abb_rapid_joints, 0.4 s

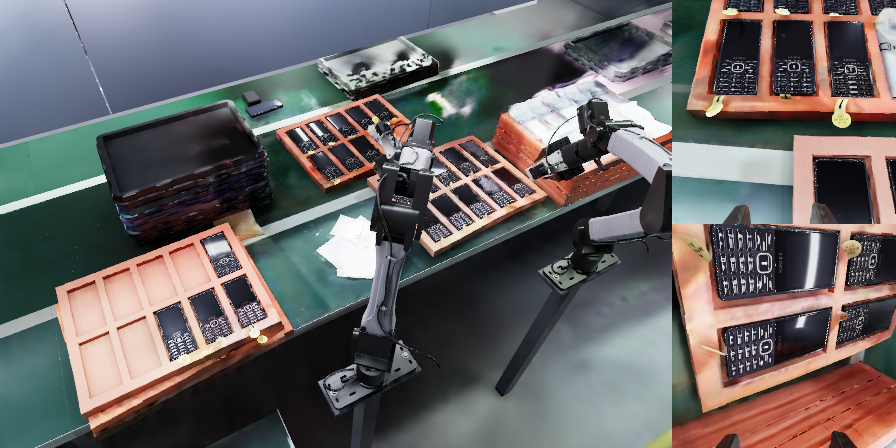R joints -25 55 41 -46 -17 -114, 239 -361 143, 56 7 -83, 82 5 56, 47. L joints -43 117 91 -24 -33 -36, 447 18 146, 77 3 -64, 6 -100 3, 30. Camera -359 584 1004, 59 -31 -75, -47 -88 0
T_ROB_R: MoveAbsJ [-25.4,54.6,41.0,-45.9,-17.2,-114.5], vmax, fine, tool0;
T_ROB_R: g_MoveTo 46.7;
T_ROB_L: MoveAbsJ [-43.3,116.7,91.1,-23.8,-32.6,-35.8], vmax, fine, tool0;
T_ROB_L: g_MoveTo 30.5;

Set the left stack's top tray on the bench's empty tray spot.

T_ROB_R: MoveAbsJ [-25.3,54.6,41.0,-46.4,-16.8,-114.6], vmax, fine, tool0;
T_ROB_R: g_MoveTo 48.0;
T_ROB_L: MoveAbsJ [-43.3,116.7,90.6,-23.8,-32.6,-35.8], vmax, fine, tool0;
T_ROB_L: g_MoveTo 30.7;
